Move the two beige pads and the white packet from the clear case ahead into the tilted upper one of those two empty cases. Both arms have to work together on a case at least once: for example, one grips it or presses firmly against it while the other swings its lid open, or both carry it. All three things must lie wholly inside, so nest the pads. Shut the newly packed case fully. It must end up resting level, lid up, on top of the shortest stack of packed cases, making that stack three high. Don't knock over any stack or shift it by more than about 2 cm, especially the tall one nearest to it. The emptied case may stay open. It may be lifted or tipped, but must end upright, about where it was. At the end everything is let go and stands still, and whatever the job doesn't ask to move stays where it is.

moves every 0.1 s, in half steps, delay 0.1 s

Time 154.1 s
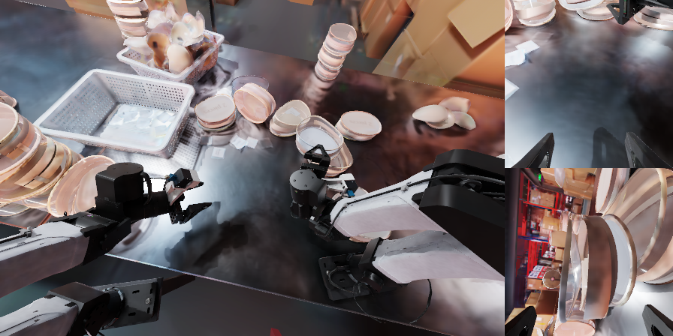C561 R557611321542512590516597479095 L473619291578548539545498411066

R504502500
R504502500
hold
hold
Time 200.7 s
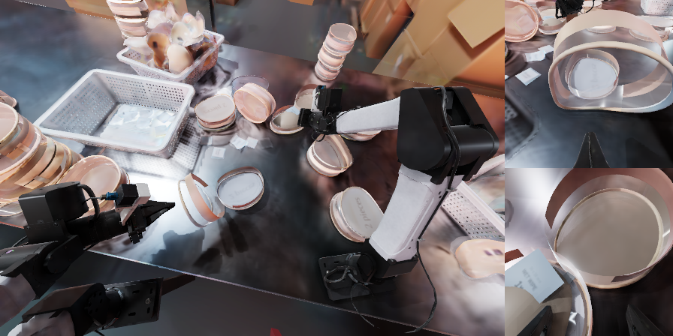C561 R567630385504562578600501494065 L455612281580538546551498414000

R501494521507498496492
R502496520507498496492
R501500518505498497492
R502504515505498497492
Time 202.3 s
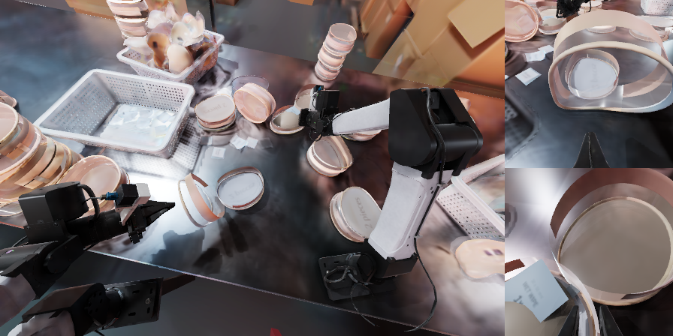C561 R566631389503559581600500497020 L455612281580538546551498414000

R502506496
R501504497
R501504497
R501504497
R501504497
R501504497
R501504497
R501504497
R501504497
R501504497
R501504497
R501504497
R501504497
R501504497
R505496497
R511488498
R511488498
R511490498
R511488498
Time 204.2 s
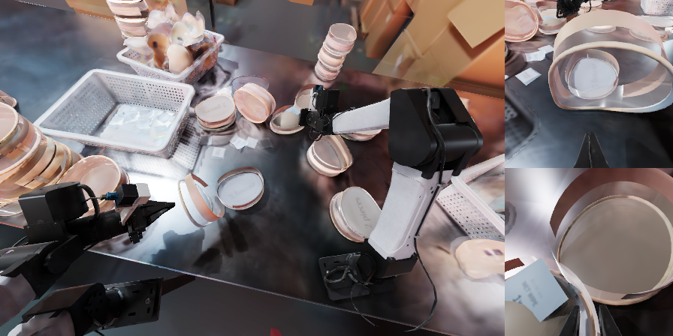C561 R566631389503559580600500497019 L455612281580538546551498414000

R511488498
R509488499
R509488499
R511488498
R509488499
R509488499
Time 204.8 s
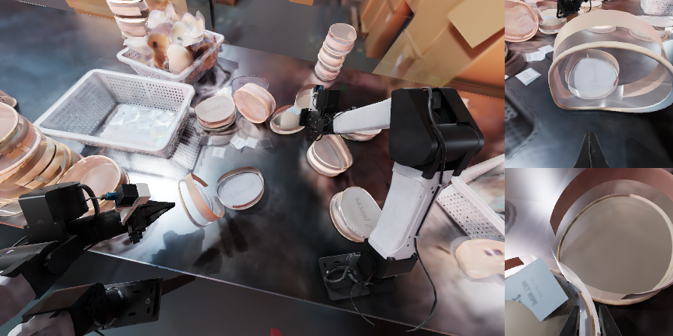C561 R567631388502561580600501497019 L455612281580538546551498414000

R505488501
R504490502
R502488503
R500490504506502499500
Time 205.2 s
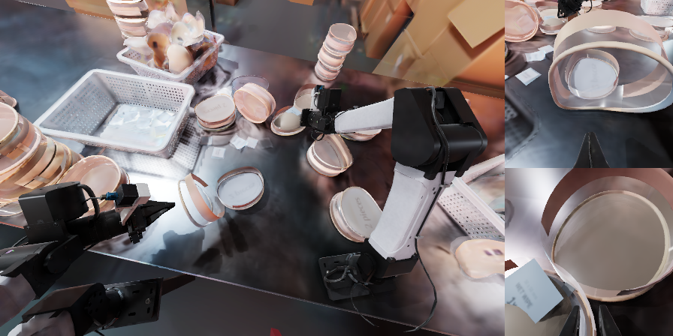C561 R567631388502561579600500497019 L455612281580538546551498414000

R500490504
R500490504
R499490505
R499490505
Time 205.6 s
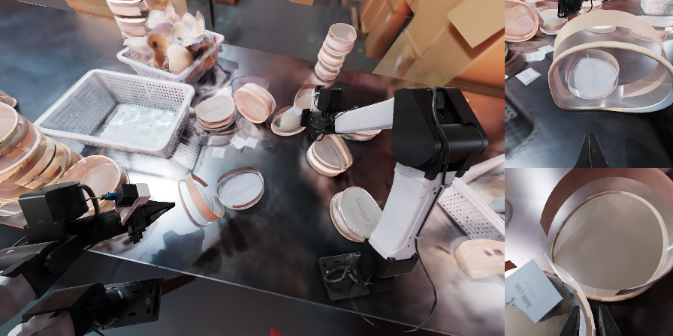C561 R568631388503561579600500497019 L455612281580538546551498414000

R499490505
R496492505
R496492505
R496492505
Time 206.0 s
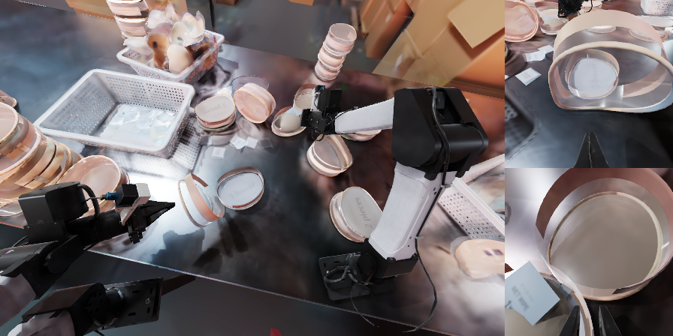C561 R568631388504561579600499496019 L455612281580538546551498414000

R494492506
R496492505
R496492505
R496492505
R492490507504498502491
R492486510505498504491
R494488509505498504488
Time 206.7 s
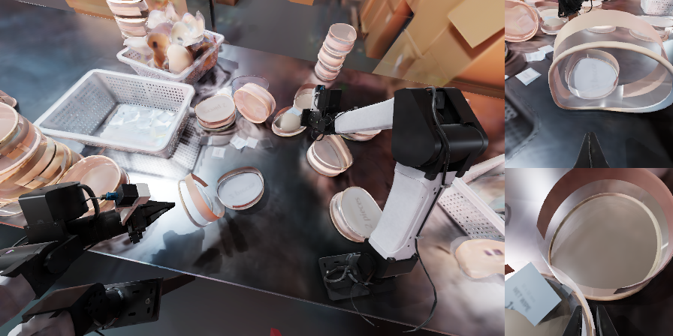C561 R568630388504560580600499496013 L455612281580538546551498414000

R495490508502498503490
R495490508502498503490
R495490508502498503495
R495490508502498503495
R495490508502498503495
R495490508
R495490508
R495490508
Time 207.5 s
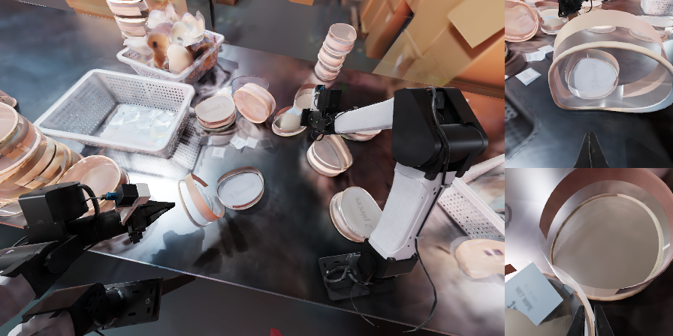C561 R568630388504560580600499496011 L455612281580538546551498414000

R495492508
R498494504
R498498501
R498500501
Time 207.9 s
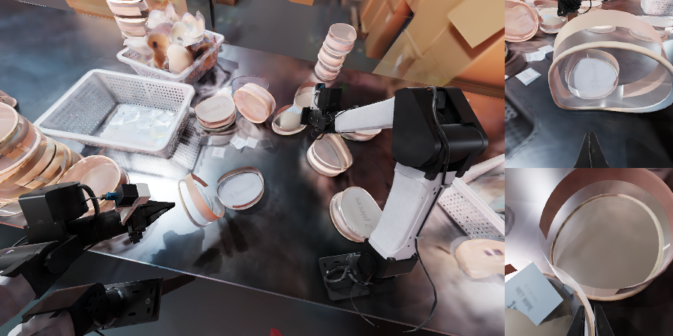C561 R568629389503559580600500496011 L455612281580538546551498414000

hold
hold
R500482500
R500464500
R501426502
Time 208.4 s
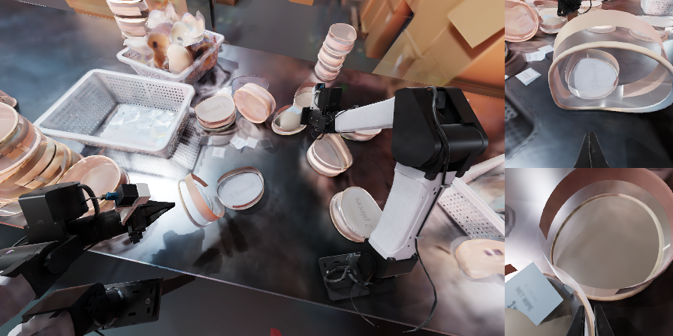C561 R567629389503560580600500497011 L455612281580538546551498414000

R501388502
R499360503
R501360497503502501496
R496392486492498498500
